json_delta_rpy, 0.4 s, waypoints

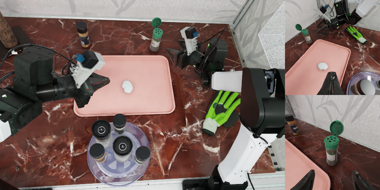R 515 -217 99, 77 58 -28, 60 -80 1, 64. L 291 38 217, 38 -84 -39, -91 -42 1, 0. Camera 7 -1 711, 43 -11 -89, -6 -99 10

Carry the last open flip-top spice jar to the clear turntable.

{"right": {"position": {"x": 9.5, "y": 6.1, "z": -9.1}, "rotation": {"roll": 0.5, "pitch": 0.0, "yaw": -1.1}}, "left": {"position": {"x": -0.2, "y": -0.2, "z": 0.1}}}
